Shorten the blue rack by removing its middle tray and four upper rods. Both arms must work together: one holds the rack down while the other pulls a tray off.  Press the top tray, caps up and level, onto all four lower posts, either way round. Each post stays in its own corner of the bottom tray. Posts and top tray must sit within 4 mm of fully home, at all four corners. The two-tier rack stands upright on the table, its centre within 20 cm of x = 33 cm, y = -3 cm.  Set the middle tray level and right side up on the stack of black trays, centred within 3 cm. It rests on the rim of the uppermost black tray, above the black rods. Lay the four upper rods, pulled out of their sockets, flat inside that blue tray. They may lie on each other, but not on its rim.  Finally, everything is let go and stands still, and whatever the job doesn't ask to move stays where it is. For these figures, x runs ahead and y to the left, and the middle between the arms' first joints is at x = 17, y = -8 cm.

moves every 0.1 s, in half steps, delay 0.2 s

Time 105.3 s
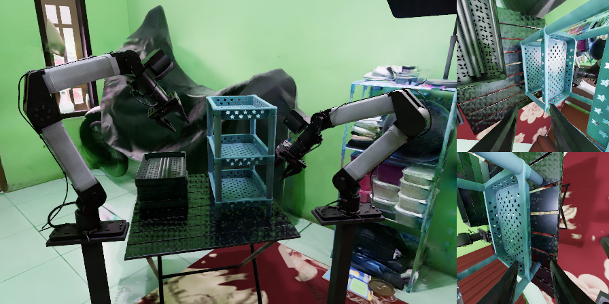C518 R540606499440580506580559512049 L468557489555579529581441508048

R486482512508504509500 L549514522503492491500
R491488508506502505500 L541510520504494492500
R493492505505502504500 L535508522504494492500
R493492505503500505500 L534516521502496496500
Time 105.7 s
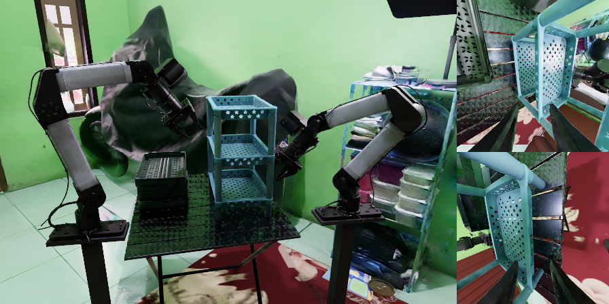C518 R538605501438578510578561512049 L476562491557577529578439510048

R493492505 L529518517
R495492503 L525514515
R495492503 L521512512
R495492503 L520512511
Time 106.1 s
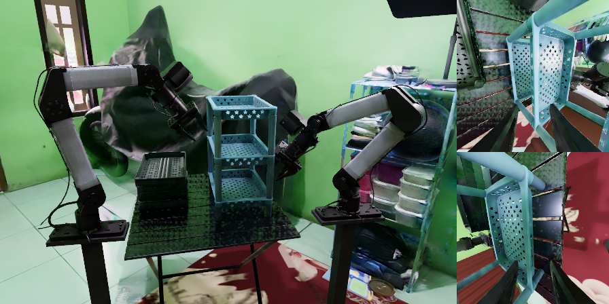C518 R538605501438578510578561512049 L480564493557577529578438510048

R495492503 L520512511
R496492505 L518514512
R496492505 L514510510
R496494505 L508506509
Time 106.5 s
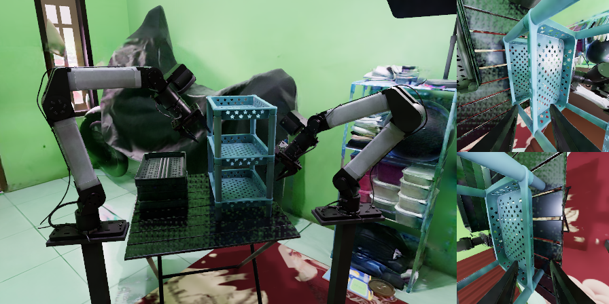C518 R538604501438578510578561512049 L483566493558576529578438510048

R495494503 L507504507
R495494503 L505504507
R495494503 L505504507
R498494504 L503504505
